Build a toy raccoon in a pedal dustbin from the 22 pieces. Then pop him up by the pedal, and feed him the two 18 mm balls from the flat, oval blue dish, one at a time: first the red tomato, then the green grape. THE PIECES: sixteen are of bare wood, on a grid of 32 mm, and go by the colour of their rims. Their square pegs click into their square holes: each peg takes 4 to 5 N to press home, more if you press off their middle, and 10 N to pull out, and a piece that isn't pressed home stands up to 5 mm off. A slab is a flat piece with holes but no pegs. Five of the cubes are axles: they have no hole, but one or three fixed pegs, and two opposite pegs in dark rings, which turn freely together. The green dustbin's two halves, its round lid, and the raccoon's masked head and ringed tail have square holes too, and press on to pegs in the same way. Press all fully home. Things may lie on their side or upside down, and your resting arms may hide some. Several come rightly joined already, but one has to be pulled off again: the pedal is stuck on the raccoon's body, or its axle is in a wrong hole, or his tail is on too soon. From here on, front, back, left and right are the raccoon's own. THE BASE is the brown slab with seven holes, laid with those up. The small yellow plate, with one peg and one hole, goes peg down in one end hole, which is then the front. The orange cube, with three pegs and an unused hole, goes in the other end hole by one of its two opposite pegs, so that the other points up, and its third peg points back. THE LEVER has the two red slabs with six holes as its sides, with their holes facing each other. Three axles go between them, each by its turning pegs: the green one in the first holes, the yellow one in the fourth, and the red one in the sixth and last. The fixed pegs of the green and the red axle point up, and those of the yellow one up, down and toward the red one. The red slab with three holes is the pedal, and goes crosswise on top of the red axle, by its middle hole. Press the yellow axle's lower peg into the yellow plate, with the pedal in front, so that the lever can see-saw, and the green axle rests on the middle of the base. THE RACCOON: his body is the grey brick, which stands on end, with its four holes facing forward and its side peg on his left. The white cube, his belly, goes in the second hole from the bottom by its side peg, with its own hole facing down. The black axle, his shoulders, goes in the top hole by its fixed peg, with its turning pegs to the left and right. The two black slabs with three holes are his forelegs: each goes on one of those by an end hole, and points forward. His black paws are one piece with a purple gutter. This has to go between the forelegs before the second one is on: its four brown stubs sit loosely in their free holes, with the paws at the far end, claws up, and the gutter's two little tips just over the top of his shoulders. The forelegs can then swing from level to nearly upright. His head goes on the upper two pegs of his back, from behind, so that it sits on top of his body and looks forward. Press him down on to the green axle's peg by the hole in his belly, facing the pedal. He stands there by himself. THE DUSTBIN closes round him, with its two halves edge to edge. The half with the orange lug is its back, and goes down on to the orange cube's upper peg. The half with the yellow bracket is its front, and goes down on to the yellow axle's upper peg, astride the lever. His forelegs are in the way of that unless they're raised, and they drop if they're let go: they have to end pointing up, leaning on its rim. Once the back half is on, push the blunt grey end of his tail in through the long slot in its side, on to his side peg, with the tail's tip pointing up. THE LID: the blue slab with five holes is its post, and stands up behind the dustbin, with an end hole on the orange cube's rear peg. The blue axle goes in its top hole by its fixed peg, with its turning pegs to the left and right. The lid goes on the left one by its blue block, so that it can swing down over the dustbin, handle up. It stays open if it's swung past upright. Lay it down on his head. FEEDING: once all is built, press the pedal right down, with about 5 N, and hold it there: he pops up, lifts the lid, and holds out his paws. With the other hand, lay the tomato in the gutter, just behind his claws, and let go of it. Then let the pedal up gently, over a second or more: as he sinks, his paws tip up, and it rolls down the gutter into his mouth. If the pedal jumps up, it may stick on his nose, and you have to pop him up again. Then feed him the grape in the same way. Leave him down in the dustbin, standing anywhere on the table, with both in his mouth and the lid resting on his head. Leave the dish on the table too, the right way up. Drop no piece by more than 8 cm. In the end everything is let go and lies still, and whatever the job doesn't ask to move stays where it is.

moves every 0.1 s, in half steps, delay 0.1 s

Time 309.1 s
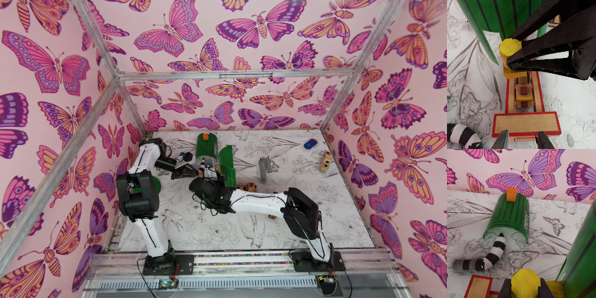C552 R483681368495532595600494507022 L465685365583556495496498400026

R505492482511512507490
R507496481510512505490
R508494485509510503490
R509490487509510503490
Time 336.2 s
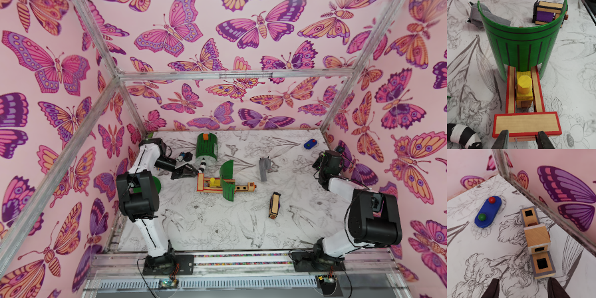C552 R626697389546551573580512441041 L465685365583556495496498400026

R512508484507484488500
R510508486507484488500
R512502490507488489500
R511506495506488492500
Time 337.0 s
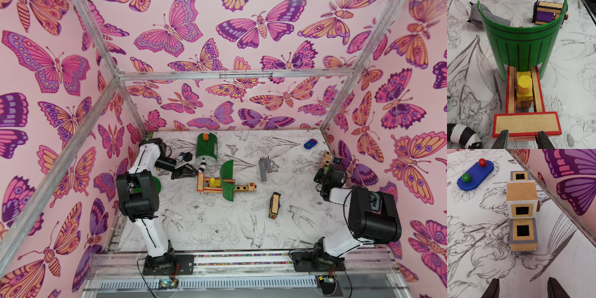C552 R628712380539555573588501452041 L465685365583556495496498400026

R514488519511496495500
R514486519513498496500
R513480517513500496500
R518480518513500496500
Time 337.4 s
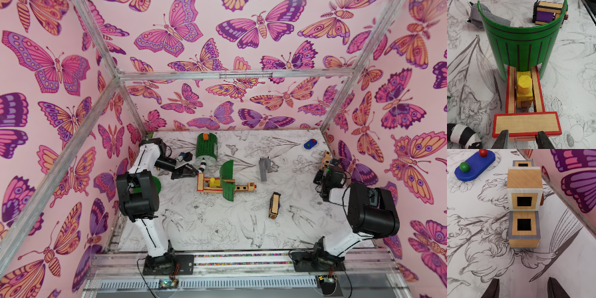C552 R629715380538556574589499455041 L465685365583556495496498400026

R518480519511500496500
R518484519511500496500
R516478518512502498500
R515468521514502498500
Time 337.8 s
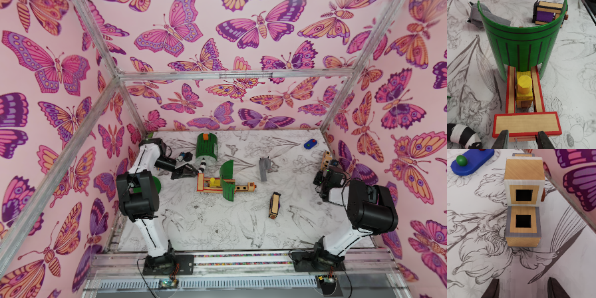C552 R629717381537557574590498456041 L465685365583556495496498400026

R517462520516502497500
R517462520516502497500
R517462520516504497500
R514464519514504498500
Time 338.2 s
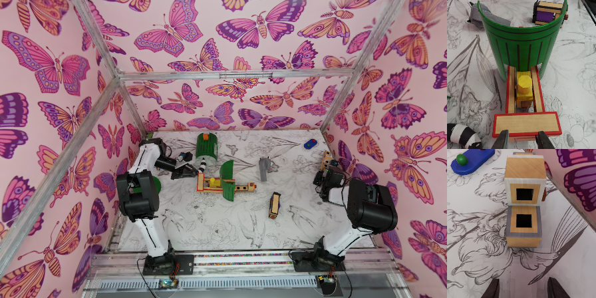C552 R629718381537556574590498457041 L465685365583556495496498400026

R514466519514504498500
R514466519514504498500
R514466519514502498500
R514466519514502498500
R514464519514504498500
R514464519514504498500
R514466519514504498500
R514466519514504498500
R514466519514502498500
R514464519514502498500
R514464519514504498500
R514464519514504498500
R514464519514504498500
R514464519514504498500
R514464519514504498500
R514464519514502498500
R514466519514502498500
R514464519514502498500
R514464519514504498500
R513466517514504498500
R513466517514504498500
R514464519514504498500
R514464519514504498500
R513466517514504498500
R514466519514502498500
R514466519514502498500
R513466517515504500500
R513466517514504498500
R513466517514504498500
R513466517514504498500
R513466517514504498500
R513466517514504498500
R513468517512502498500
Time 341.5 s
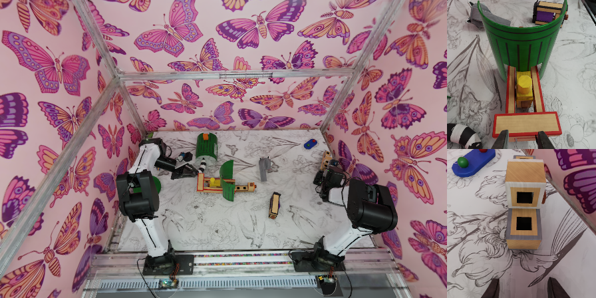C552 R629717381537555575590498457041 L465685365583556495496498400026

R510472514510502499500
R507480508508502500500
R504486505
R503488503
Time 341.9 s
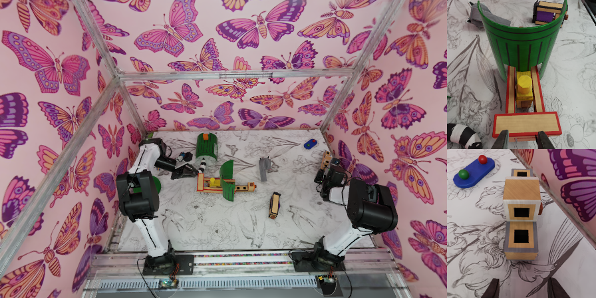C552 R631715383538553576590499456041 L465685365583556495496498400026

R503490503
R502490501
R502490501
R502492501
R502492501
R502492501
R502492501
R502492501
R502492501
R502492501
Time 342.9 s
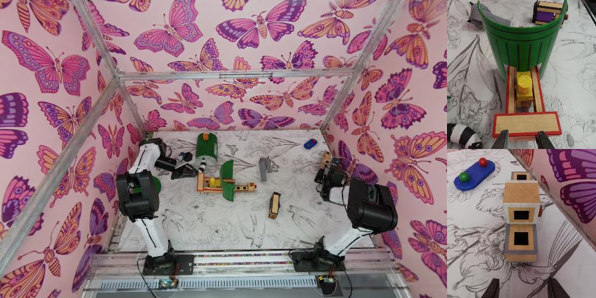C552 R631714383538552576590499456041 L465685365583556495496498400026

R502492501
R502492501
R502492501
R501492502
R501492502
R501492502
R501494502
R501494502
R501492502
R501492502
R505500515502500499516
R508504527504500499516
R509508531504500499509
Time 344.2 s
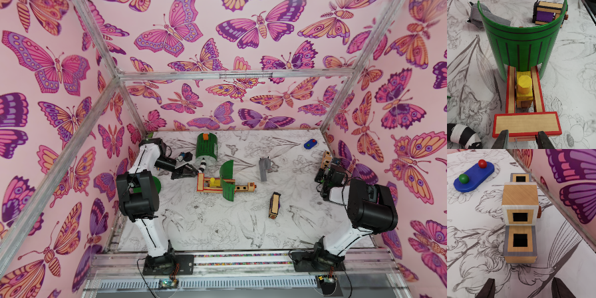C552 R631714384539551577589500455053 L465685365583556495496498400026

R510522526
R508526519
R507522517
R507520517
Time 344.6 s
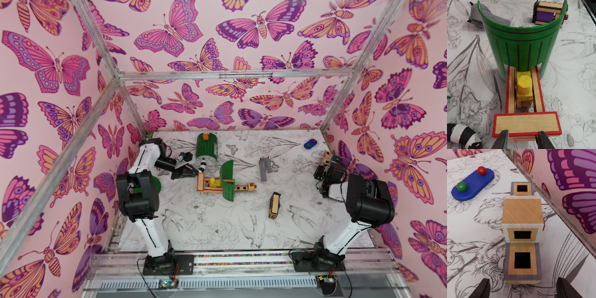C552 R633715388539550578589500455057 L465685365583556495496498400026

R505516511
R505518511
R503520510
R504522513
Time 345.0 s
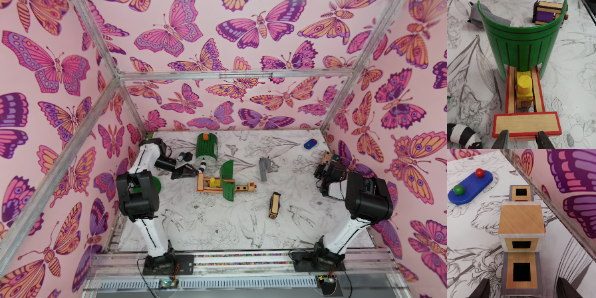C552 R634715390539549578589500455057 L465685365583556495496498400026

R502522508
R501518504
R498516501
R498516501
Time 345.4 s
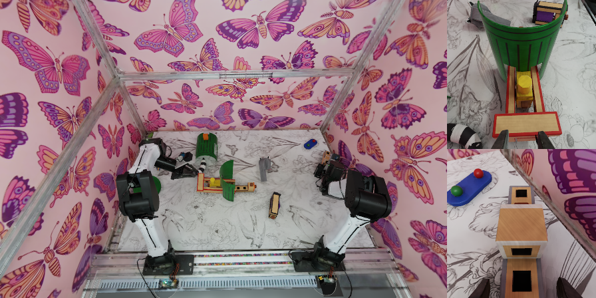C552 R635716392539549578589500455057 L465685365583556495496498400026

R498516501
R498516501
R498516501
R498516501
R498514499
R498510499
R498510499
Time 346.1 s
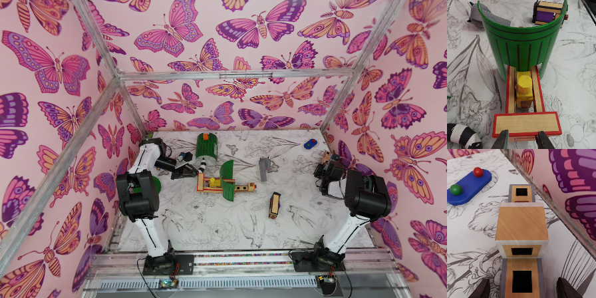C552 R635717392539549578589500455057 L465685365583556495496498400026

R498510499
R498510499
R498510499
R498510499
R498510499
R498508499
R500504500
hold
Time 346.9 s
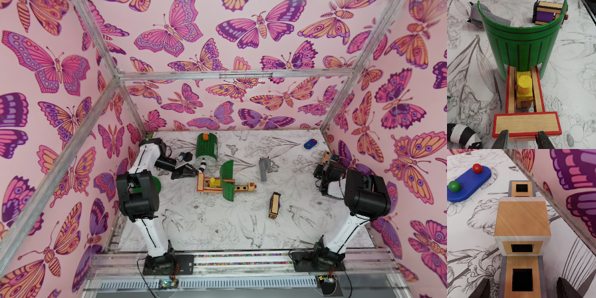C552 R635718392539550577589500455057 L465685365583556495496498400026

hold
hold
R500500500500500500460
R500500500500500500460
R500500500500500500461
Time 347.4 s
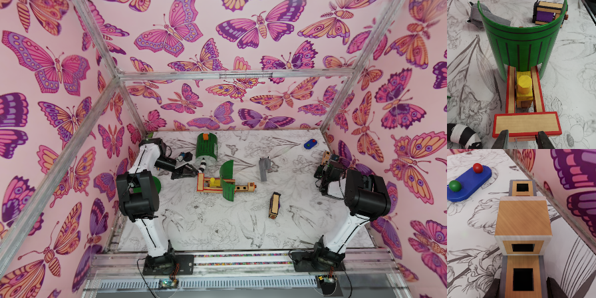C552 R635718392539550577589500455035 L465685365583556495496498400026

R500500500500500500470
R500500500500500500470
R500500500500500500470
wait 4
R493476504502498499490 L508502498499498509540
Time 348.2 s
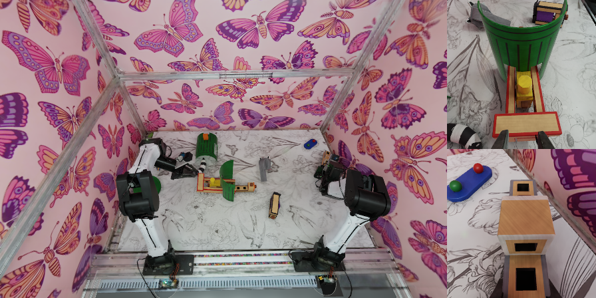C552 R635718392538550578589500455031 L465685365583556495496498400026

R484454509502496499490 L515504495497494518540
R463434517506490500490 L518504497497486526540
R449414524510486499490 L520500498501482531529
R442412530514484498490 L514498506503480530520
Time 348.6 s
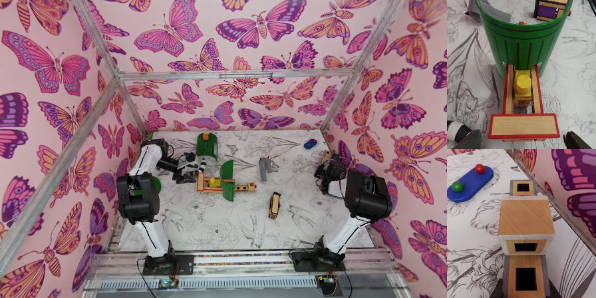C552 R633716392537551578590500457031 L467685364579562497499496400081

R433418533516482499490 L508498514502474529506
R426430531517482501490 L508500520504470526500
R419434531519480500490 L508500520503466524500
R413432531521480502490 L510490524508464520500
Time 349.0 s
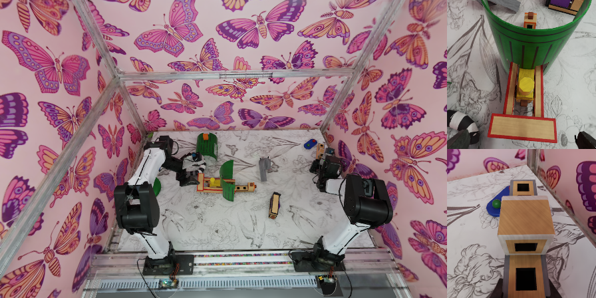C552 R623708397530547583594502465031 L470684364570571504510496401094

R411426529524480503490 L507484529510462518500
R413420529528480504490 L506482532513462515500
R411416525530478503490 L506478534514460512500
R411414523533478505490 L508476533515460508500
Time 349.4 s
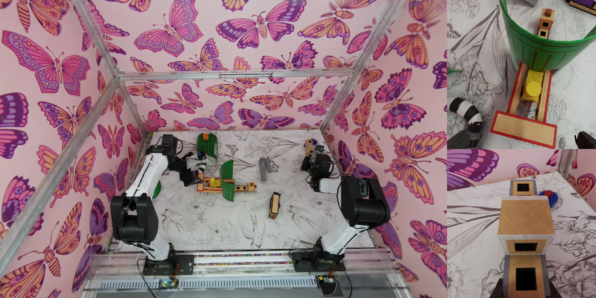C552 R609704400519543588597504477031 L471683365563576516525499403094

R410414519533478505490 L509470535516460505500
R407416512531478505490 L507464538520460502500
R406418506529478506490 L507460538521460500500
R408420501530478508490 L507458538522460495500
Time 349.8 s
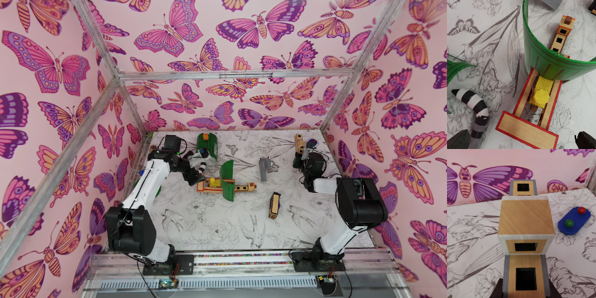C552 R596698403508535593599507489031 L473679366557577529541504409094

R409422496530478508490 L509454537523460493500
R409426490528478510490 L509450537522460491500
R409426488528478510490 L509446537524460489500
R407422484528478510490 L511444536524462484500
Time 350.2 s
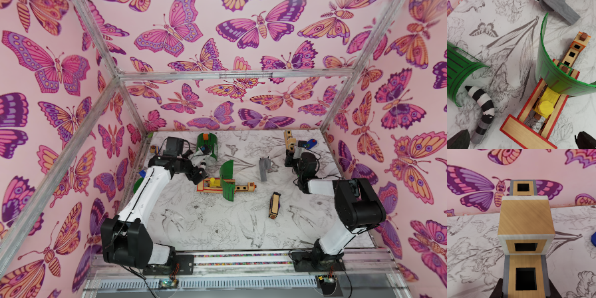C552 R582693404496528596599510501031 L475675368553574542556507417094

R408420480529478512490 L513446536524462482500
R411420475527478513490 L515444535523464480500
R412420471527478513490 L519444536524464476500
R413420468527478513490 L523444535523466474500
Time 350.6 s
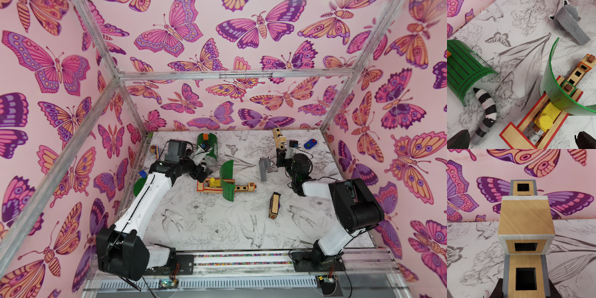C552 R567688402484520597598513514031 L478671369550569553568506427094

R414422466527476513490 L525446534523466472500
R415424461526476515490 L531446532522468468500
R418424456526476515490 L533446532521470466500
R419422454524476516490 L535444531521470464500
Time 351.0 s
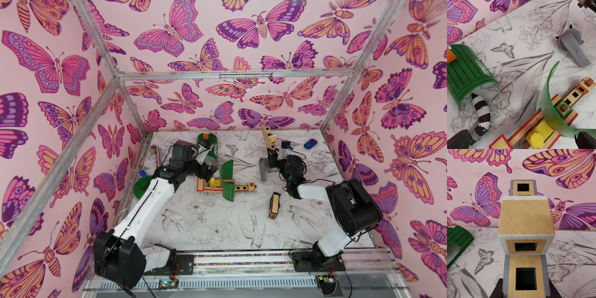C552 R554682399471512595595515527031 L482669370550562561577500436094

R420420449524476518490 L536440529522472462500
R423420446524476518490 L539438526521472460500
R429424446524478518490 L534438523521474460500
R432426441522478518490 L537434520520474456500
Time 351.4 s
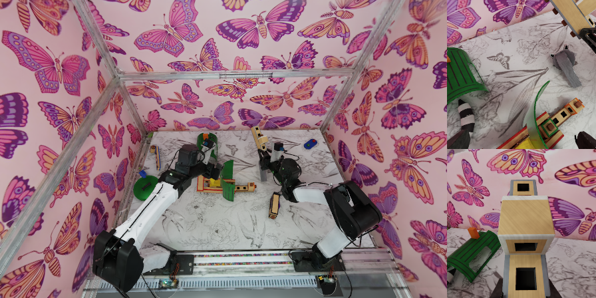C552 R541676393459504591590518539031 L489667371552554566582489444094

R433426439522476518490 L536432516519474452500
R448432447520480517490 L530434516518476457500
R450430444520480517490 L531430512519478452500
R450432440518480518490 L534426508517476447500
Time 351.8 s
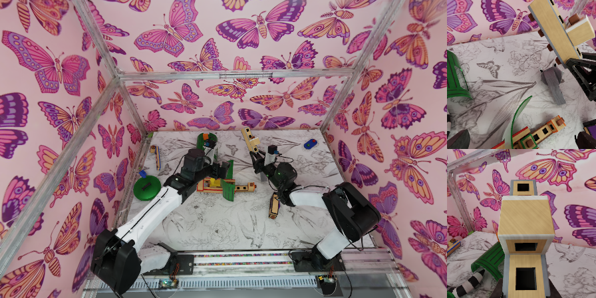C552 R530671387450496586584519550031 L495665370554546570584476451094

R449432434518480518490 L538426501516478443500
R450432434518480518490 L537422497515478439500
R462436443516482518490 L529420499515480441500
R470442449515484516490 L525420499514480442500
